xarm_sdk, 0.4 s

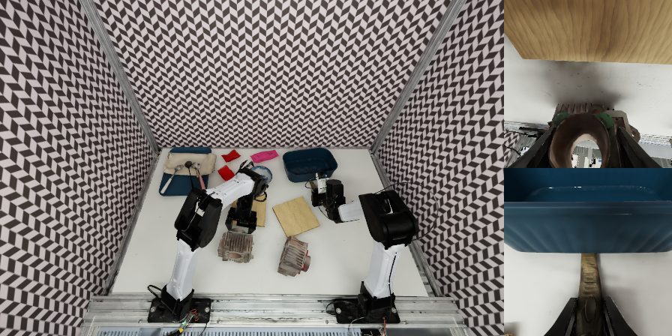R 468 -223 13, 79 15 -59, 19 -98 0, 23. L 248 116 60, -40 16 -90, -14 -98 -12, 66. Camera -115 61 899, 63 1 -78, 0 -100 -1
right.set_servo_cartesian([468.2, -223.4, 13.1, -179.6, -53.5, 10.5])
right.set_gripper_position(216)
left.set_servo_cartesian([248.3, 116.1, 60.1, -172.5, 24.5, -4.7])
left.set_gripper_position(612)

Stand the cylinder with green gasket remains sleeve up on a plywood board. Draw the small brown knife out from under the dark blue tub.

right.set_servo_cartesian([462.2, -224.3, 1.6, -179.6, -51.0, 10.6])
right.set_gripper_position(81)
left.set_servo_cartesian([248.5, 120.0, 54.1, -173.0, 25.4, -5.1])
left.set_gripper_position(610)
